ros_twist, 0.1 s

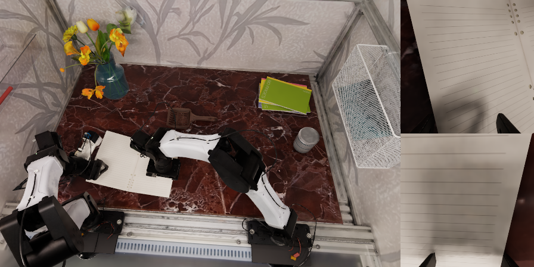R 175 93 15, -1 6 -100, -8 -99 -6, 64. L 180 325 58, 43 -27 -86, -33 -94 12, 62. Camera -162 -43 860, 53 2 -85, 6 -100 2

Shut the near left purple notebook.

right_twist: {linear: {x: 0.000, y: 0.000, z: 0.000}, angular: {x: 0.00, y: 0.00, z: 0.00}}
right_gripper: {position: 0.064}
left_twist: {linear: {x: 0.018, y: -0.014, z: 0.013}, angular: {x: 0.04, y: 0.04, z: 0.43}}
left_gripper: {position: 0.062}
